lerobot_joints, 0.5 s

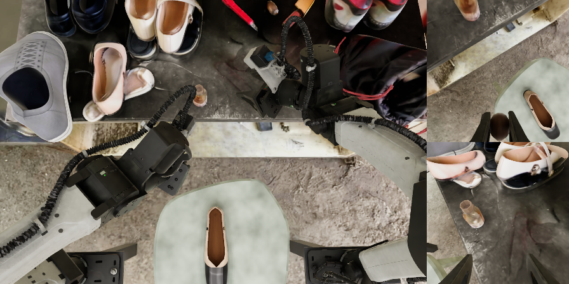R joints 18 103 56 6 -33 -20, 402 -85 594, 44 71 -56, 82 -57 -7, 60. L joints -47 81 54 -38 -3 -15, 230 77 601, 33 -27 -90, -53 -85 6, 20. Camera 110 4 1251, 24 -1 -97, -2 -100 1
{"right_j1.pos": 17.9, "right_j2.pos": 102.7, "right_j3.pos": 55.9, "right_j4.pos": 5.5, "right_j5.pos": -32.6, "right_j6.pos": -20.3, "right_grip.pos": 64, "left_j1.pos": -47.0, "left_j2.pos": 80.9, "left_j3.pos": 54.2, "left_j4.pos": -38.1, "left_j5.pos": -3.4, "left_j6.pos": -14.9, "left_grip.pos": 22}

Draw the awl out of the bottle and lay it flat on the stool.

{"right_j1.pos": 15.2, "right_j2.pos": 101.7, "right_j3.pos": 69.3, "right_j4.pos": -24.1, "right_j5.pos": -23.6, "right_j6.pos": -25.9, "right_grip.pos": 58, "left_j1.pos": -52.5, "left_j2.pos": 91.1, "left_j3.pos": 50.0, "left_j4.pos": -40.9, "left_j5.pos": -1.7, "left_j6.pos": -29.2, "left_grip.pos": 10}
